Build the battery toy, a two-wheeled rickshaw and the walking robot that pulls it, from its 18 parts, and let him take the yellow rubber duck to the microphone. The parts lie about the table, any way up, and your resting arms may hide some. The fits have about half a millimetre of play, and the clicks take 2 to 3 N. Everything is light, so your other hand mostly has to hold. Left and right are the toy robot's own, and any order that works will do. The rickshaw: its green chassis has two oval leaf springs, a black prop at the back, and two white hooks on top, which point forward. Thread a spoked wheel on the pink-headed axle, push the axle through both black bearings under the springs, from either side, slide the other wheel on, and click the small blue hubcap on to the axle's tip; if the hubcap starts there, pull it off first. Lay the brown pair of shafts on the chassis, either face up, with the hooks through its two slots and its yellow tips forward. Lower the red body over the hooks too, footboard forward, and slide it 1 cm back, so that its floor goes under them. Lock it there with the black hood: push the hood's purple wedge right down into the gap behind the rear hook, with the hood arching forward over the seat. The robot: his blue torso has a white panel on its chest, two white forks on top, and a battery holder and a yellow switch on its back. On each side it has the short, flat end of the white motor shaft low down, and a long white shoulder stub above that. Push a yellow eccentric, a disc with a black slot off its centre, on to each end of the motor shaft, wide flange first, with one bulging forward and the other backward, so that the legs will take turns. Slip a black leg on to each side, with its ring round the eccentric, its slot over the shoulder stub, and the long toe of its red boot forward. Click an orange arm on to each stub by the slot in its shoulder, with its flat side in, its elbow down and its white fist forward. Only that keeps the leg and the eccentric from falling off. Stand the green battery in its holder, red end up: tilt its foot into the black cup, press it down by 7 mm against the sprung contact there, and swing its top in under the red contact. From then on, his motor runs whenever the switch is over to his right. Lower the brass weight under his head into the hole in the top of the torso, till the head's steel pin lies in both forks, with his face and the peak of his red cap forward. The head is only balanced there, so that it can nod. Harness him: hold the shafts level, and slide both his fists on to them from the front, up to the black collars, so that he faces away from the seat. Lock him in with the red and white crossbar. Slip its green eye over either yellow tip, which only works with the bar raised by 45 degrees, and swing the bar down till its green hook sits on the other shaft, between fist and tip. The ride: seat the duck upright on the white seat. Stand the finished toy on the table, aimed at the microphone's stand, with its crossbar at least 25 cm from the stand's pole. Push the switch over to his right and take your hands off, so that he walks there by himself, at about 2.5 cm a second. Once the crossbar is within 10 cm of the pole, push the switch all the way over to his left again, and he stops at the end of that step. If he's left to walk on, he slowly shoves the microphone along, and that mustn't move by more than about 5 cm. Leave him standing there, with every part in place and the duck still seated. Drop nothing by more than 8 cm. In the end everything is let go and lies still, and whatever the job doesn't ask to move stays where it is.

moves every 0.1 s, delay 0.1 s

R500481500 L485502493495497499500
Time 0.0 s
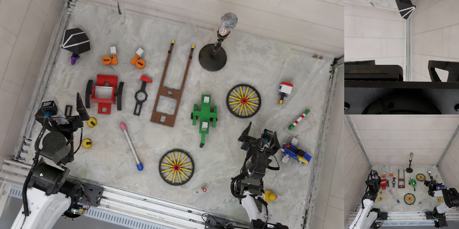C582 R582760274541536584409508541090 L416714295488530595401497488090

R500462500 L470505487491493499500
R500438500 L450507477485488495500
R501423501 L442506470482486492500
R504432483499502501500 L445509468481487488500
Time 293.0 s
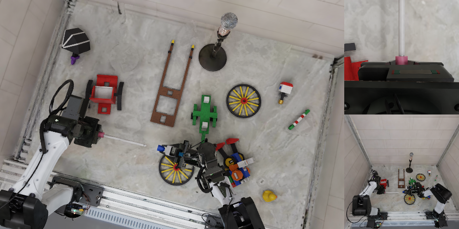C582 R492761254409529530468498405021 L433763269530595495473504404019

R534498500466522501490
R537504502462525501490
R539509502459527501490
R540511500457529502490
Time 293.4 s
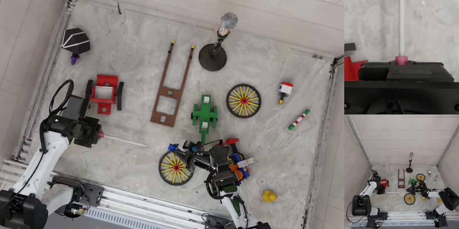C582 R502755255415535539451475416021 L433763269530595495473504404020

R540510500458530502490
R540508501459530503490
R540505502460531504490
R540502504462532505490
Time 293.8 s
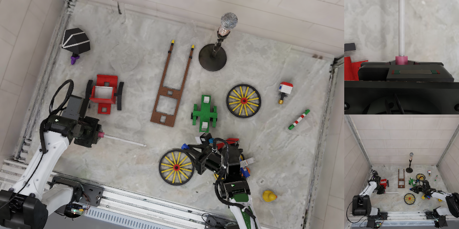C582 R514755256426549546433447448021 L433763269530595495473504404020

R539501503463532505490
R540500502464533505490
R540500501464533506490
R540500500465534506490
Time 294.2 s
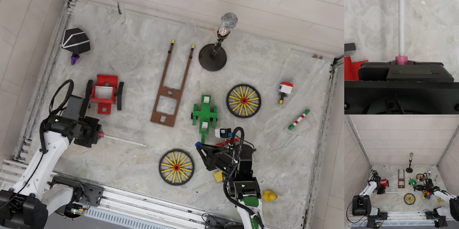C582 R527754258438561549427433490021 L433763269530595495473504404020

R540499500466534506490
R540499500467534506490
R541499499468535506490
R541501498467535506490
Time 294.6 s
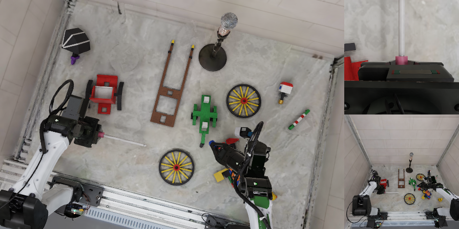C582 R539752260449571548436431533021 L433763269530595495473504404020

R540504497467536507490
R540504497467536507490
R540503496468537506490
R541502496468537506490
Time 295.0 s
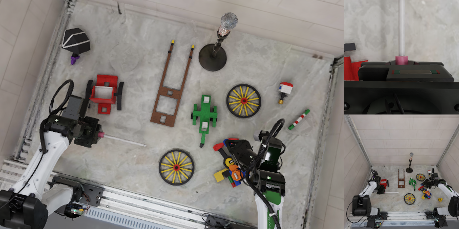C582 R552750261459581543458442570021 L433763269530595495473504404020

R541502495469537506490
R542508497469538505490
R541513498469538505490
R542525504469538505490
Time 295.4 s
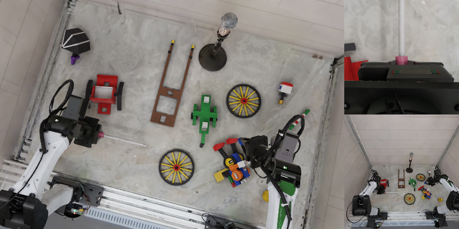C582 R565750262467588534491461592021 L433763269530595495473504404020

R544534509469539504490
R544543514471538503490
R542547516473537502490
R534545512479530500490
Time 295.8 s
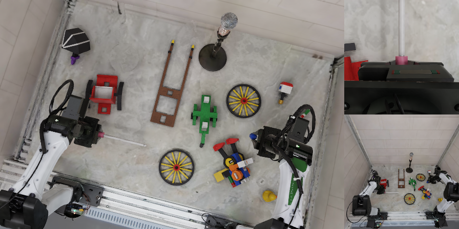C582 R578760268471593521526487596021 L433763269530595495473504404020

R526542508483523499490
R516535502488515498490
R511530502493509498490
R508520500495505497490
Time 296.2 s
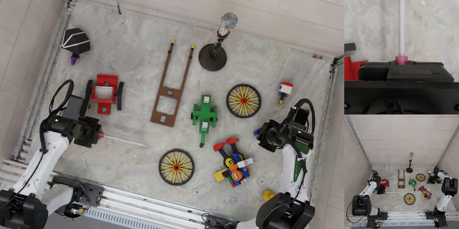C582 R584771271473595514545500589021 L433763269530595495473504404020

R506515497495504498490
R504514494494503498490
R503514492493502499490
R503514491493502499490
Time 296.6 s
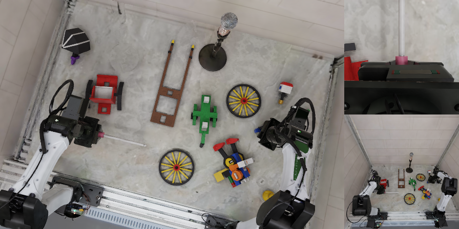C582 R586772273475595516547498588021 L433763269530595495473504404020

R502514491493502499490
R502514491493502499490
R502514491493502499490
R502514490493502499490
R502514490493502499490
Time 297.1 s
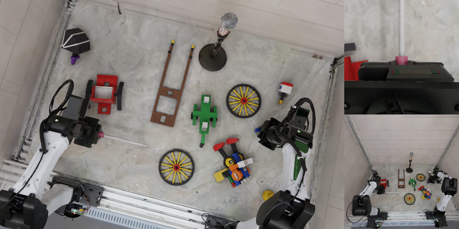C582 R586772273475596516547497588021 L433763269530595495473504404020

R502512491493502500490
R502510493494501500490
R501509494495501500490
R502507494495501499490
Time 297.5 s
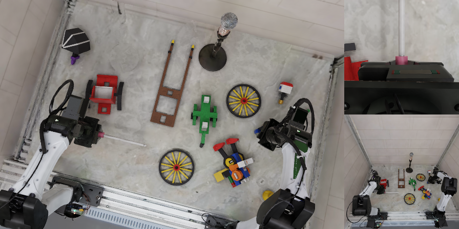C582 R586774272475596514548499588021 L433763269530595495473504404020

R502506494495501499490
R502506494495501499490
R501506495496501500490
R501506495496501500490
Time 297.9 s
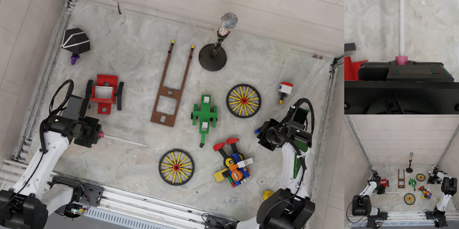C582 R586774272476596514548499588021 L433763269530595495473504404020

R501506495496501500490
R501506495496501500490
R501506495496501500490
R501506495496501500490
R501506495496501500490
R501504495496501500490
R501501497
hold
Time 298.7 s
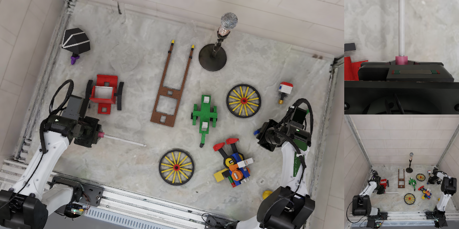C582 R586776271475596511549503587021 L433763269530595495473504404020

R501498501
R501498502
R501497502
R502500503
R502503503501500499490
R502506503
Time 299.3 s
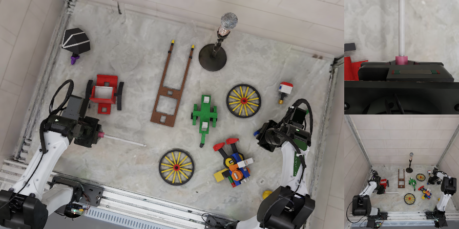C582 R586777270475596510549504587021 L433763269530595495473504404020

R502505503
R502506502
R501507501
R500508500
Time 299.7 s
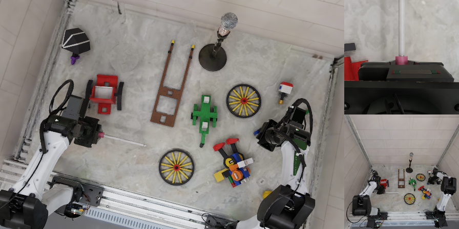C582 R586777271476596510549503587021 L433763269530595495473504404020

R500507500
R500505500
R500503501
R500503500501500499514
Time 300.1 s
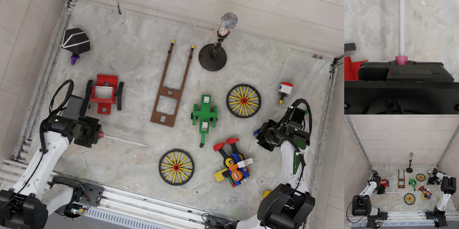C582 R586779271476597510549503587021 L433763269530595495473504404020

R500503500
R500502500
R500501501501500500491
R500501501501500500490
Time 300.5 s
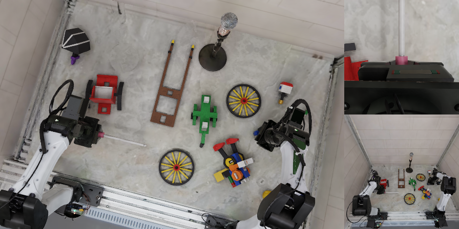C582 R586779271476597510549503587032 L433763269530595495473504404020

R500500501501500500494
hold
hold
hold
R500500500501500500516
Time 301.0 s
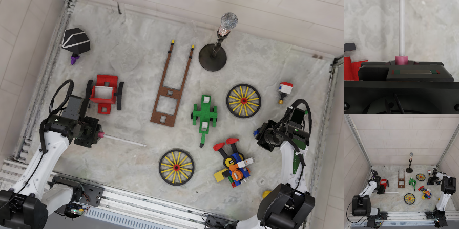C582 R586779271476597511549502587025 L433763269530595495473504404020

R500501500500500500516
R499500500500500500509
hold
hold
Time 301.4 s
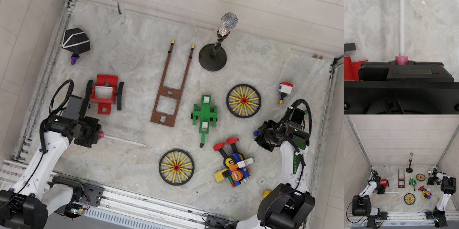C582 R587779271476597511549502587040 L433763269530595495473504404020

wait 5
R502492499
R504483497
R506466496
R509450497
R500442500502498500505
R488441499503495500505
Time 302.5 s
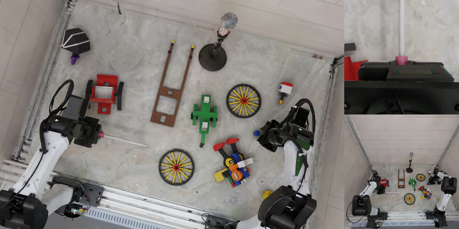C582 R588774270476597509551504586041 L433763269530595495473504404020

R457459496502487503500
R432476495502481505500
R415488492503476507500
R410494488503476509500
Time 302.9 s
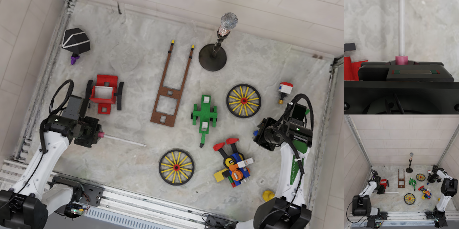C582 R577764270474596508540504591044 L433763269530595495473504404020

R416493484504477510500
R420491484506477510500
R421491477507477510500
R422492472507476511500
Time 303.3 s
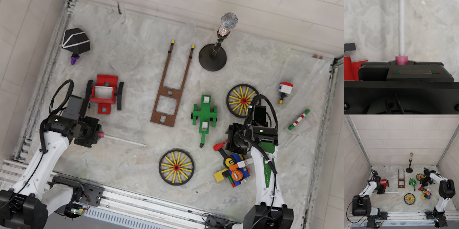C582 R549765264465594498516508598044 L433763269530595495473504404020

R426493466506476511500
R430493464505477512500
R439493463504479512500
R446493462504480511500
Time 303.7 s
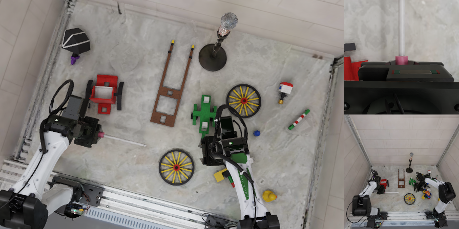C582 R526767252459590489490508599044 L433763269530595495473504404020

R457497470504485510500
R464501476504488509500
R474505488504493507500
R480507495504497506500
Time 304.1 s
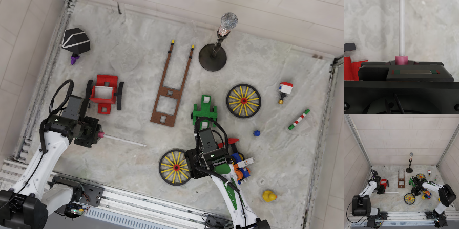C582 R513769241456588481473507596044 L433763269530595495473504404020

R486502501504499505500
R490499503503500504500
R492495503502500504500
R494495501501499503500
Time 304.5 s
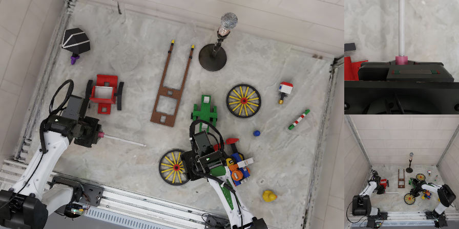C582 R510771240455587483472504596044 L433763269530595495473504404020

R494495500501499503500
R494495500501499503500
R494495500501499503500
R495495500501499503500
R495495499501499503500
R495495499501499503500
R495496499501499503500
R495495499500499503500
R495495499
R495495499
R495495499
R495495499
R495495499
R495495499
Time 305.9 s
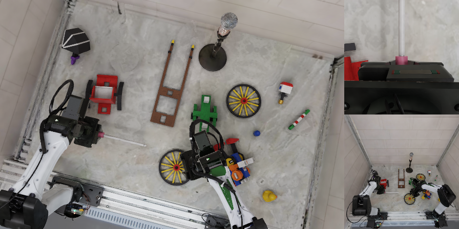C582 R510771241454587484472503596044 L433763269530595495473504404020

R496496499
R496496499
R497497500
R498497500
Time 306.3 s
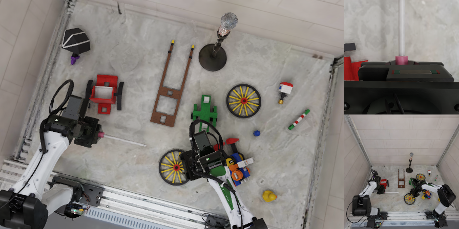C582 R509771241453586483472503596044 L433763269530595495473504404020

R499497501
R499497501
R499498501
R495504500
R492508499
R491512498
R494513498
R496513499
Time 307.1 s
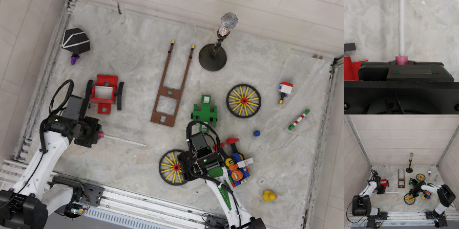C582 R507772240452586483471502596044 L433763269530595495473504404020

R495512500
R495511499
R495512498
R496512498
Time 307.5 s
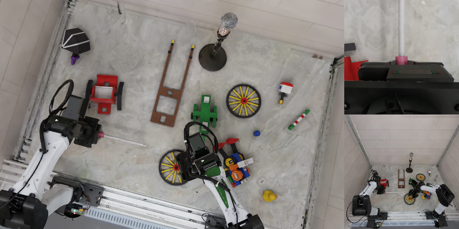C582 R506774240452586483471502596044 L433763269530595495473504404020

R496512499
R498510499
R499508500
R500506500
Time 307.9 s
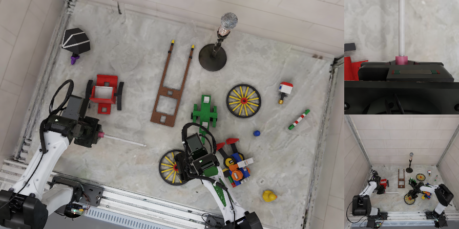C582 R504776239452586483471502596044 L433763269530595495473504404020

R500505499
R501505498
R501505498
R501505498
R501505498
R501505498
R501505498
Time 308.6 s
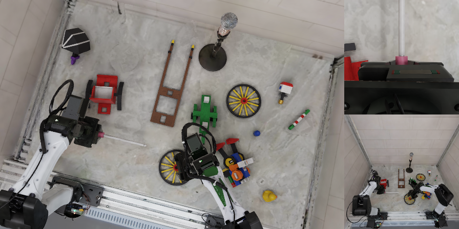C582 R504777240452586484471502596044 L433763269530595495473504404020

R501504499
R500503500
hold
hold
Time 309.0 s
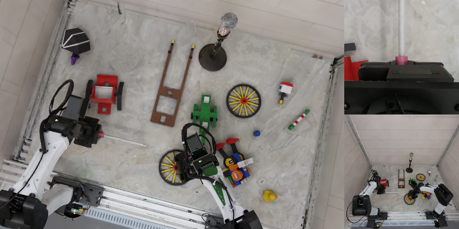C582 R504778239452586483471503596044 L433763269530595495473504404020

hold
hold
R501500500501500499470
R501500500501500499470
R501500500501500500483
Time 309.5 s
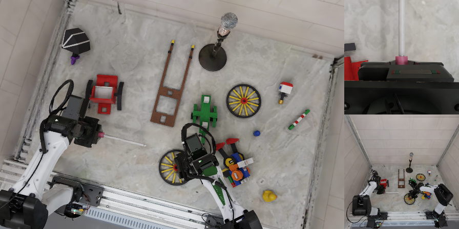C582 R504778239452586483471503596028 L433763269530595495473504404020

R501500501501500500489
R501500501501500500489
R501500500501500500489
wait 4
R501491500
R500482500
R500469501503497501490
R499455503507494502490
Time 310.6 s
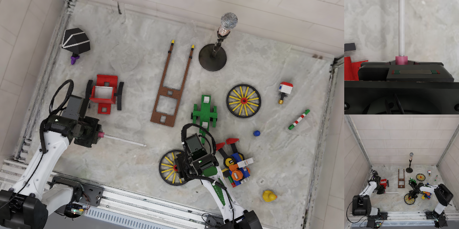C582 R504778239452586483471503596026 L433763269530595495473504404020

R497454508517486506490
R498461508524479509490
R499472506528473510490
R499478506530471510490
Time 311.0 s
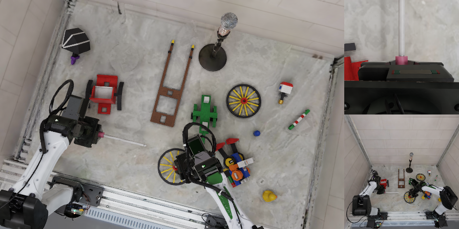C582 R504767240450586488460489591026 L433763269530595495473504404020

R498479506531469511490
R497476510533469513490
R496473512535468514490
R495473512536468514490
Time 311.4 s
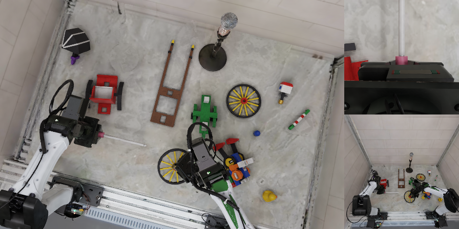C582 R504763240445583495439465571026 L433763269530595495473504404020

R494472511536467514490
R493472511536467515490
R493471511536467515490
R493471510537467515490
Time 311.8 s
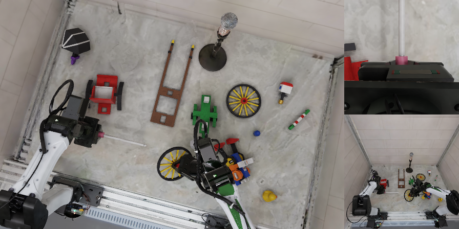C582 R503758241437578500428442539026 L433763269530595495473504404020

R493470510537467516490
R493469509538467516490
R493469509538467516490
R493469509538467516490
